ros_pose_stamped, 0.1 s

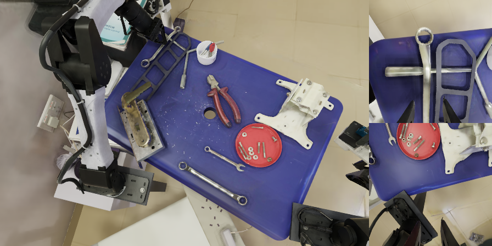R 131 -246 184, 15 22 -96, 83 -55 1, 23. L 491 284 38, 10 -35 -93, -43 -86 28, 34. Camera 33 35 664, 27 16 -95, 20 -97 -10
right_pose: {position: {x: 0.1308, y: -0.2455, z: 0.1839}, orientation: {x: -0.873, y: -0.468, z: -0.122, w: 0.062}}
right_gripper: {position: 0.0232}
left_pose: {position: {x: 0.4912, y: 0.2842, z: 0.0383}, orientation: {x: 0.960, y: -0.207, z: 0.090, w: 0.165}}
left_gripper: {position: 0.0341}

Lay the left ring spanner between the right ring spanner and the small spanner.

right_pose: {position: {x: 0.1308, y: -0.2455, z: 0.1839}, orientation: {x: -0.873, y: -0.469, z: -0.122, w: 0.062}}
right_gripper: {position: 0.0239}
left_pose: {position: {x: 0.4911, y: 0.2856, z: 0.0364}, orientation: {x: 0.960, y: -0.206, z: 0.089, w: 0.166}}
left_gripper: {position: 0.0349}
